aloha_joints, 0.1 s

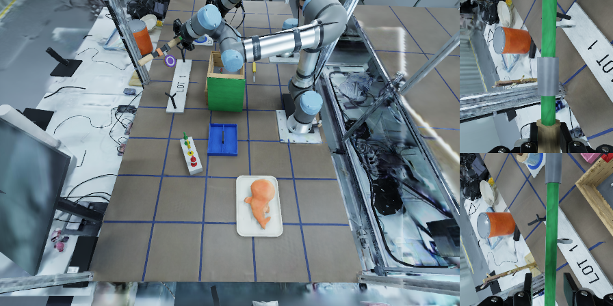R joints 132 -66 55 -87 -135 -191, 550 42 455, 51 -48 -71, -56 44 -70, 32. L joints -80 -98 -92 -42 53 127, 696 190 431, 58 -53 -62, -49 38 -79, 24. Camera 455 1131 1014, -2 -48 -87, -100 -1 3
[-1.405, -1.710, -1.605, -0.734, 0.918, 2.213, 0.28, 2.305, -1.143, 0.964, -1.515, -2.357, -3.341, 0.37]

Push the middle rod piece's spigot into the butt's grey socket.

[-1.405, -1.710, -1.605, -0.734, 0.918, 2.213, 0.00, 2.362, -1.102, 0.792, -1.331, -2.364, -3.264, 0.37]
